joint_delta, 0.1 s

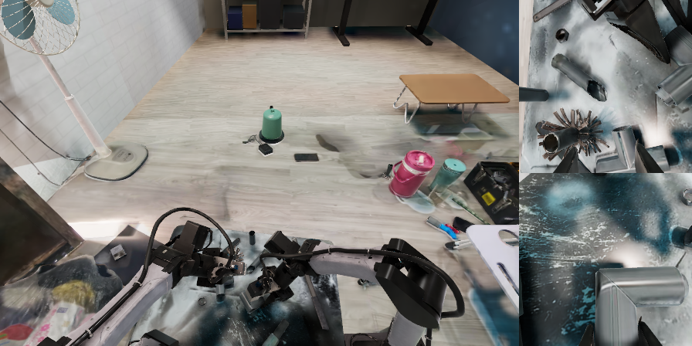R joints 52 104 58 -25 -41 -61, 139 47 48, -36 61 -71, 86 51 0, 29. L joints -23 66 42 -42 27 73, 207 141 110, 18 -56 -81, -95 11 -28, 38. Camera -84 55 848, 68 -2 -73, -3 -100 0

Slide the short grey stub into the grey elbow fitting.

R535551538539517548471 L533493497484467431501
